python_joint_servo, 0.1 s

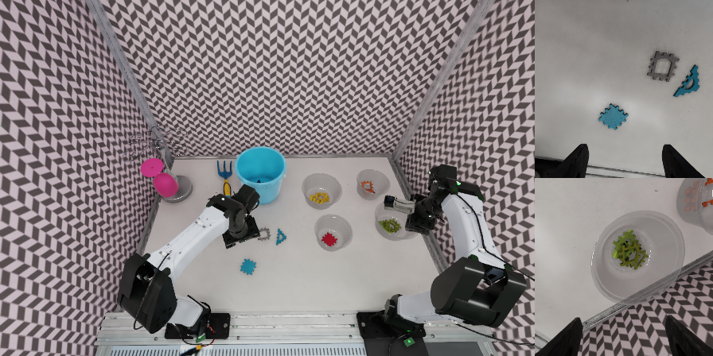R joints -20 83 77 -70 -1 -86, 283 -404 180, 22 -7 -97, 89 -40 23, 75. L joints -31 83 68 -66 -1 -51, 240 163 139, 12 -7 -99, 33 -94 11, 66. Camera -103 74 892, 63 1 -78, 0 -100 -1
right.servo_j([-0.356, 1.456, 1.344, -1.213, -0.013, -1.497])
right.gripper.move(0.075)
left.servo_j([-0.540, 1.442, 1.184, -1.152, -0.014, -0.890])
left.gripper.move(0.066)

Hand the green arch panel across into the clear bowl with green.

finish()
